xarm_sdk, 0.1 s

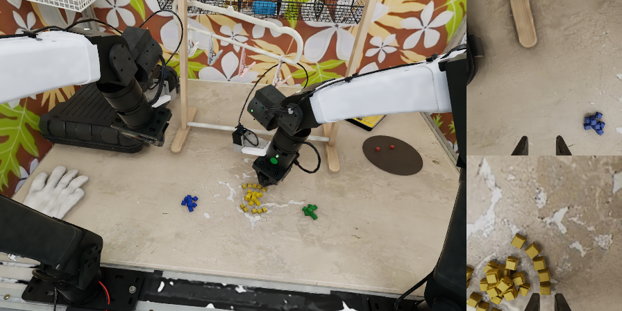R 266 -13 35, 10 20 -97, 86 -51 -1, 13. L 268 234 133, 32 -9 -94, -26 -97 0, 23. Camera -162 38 539, 70 4 -71, 9 -100 3
right.set_servo_cartesian([265.6, -13.1, 34.5, -179.3, -13.0, 59.4])
right.set_gripper_position(120)
left.set_servo_cartesian([267.8, 234.3, 133.3, 179.7, -19.2, -14.9])
left.set_gripper_position(219)

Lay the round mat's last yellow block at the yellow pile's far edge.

right.set_servo_cartesian([253.9, -17.7, 63.8, -179.4, -13.6, 59.4])
right.set_gripper_position(140)
left.set_servo_cartesian([268.0, 234.2, 133.3, 179.7, -19.2, -15.0])
left.set_gripper_position(226)
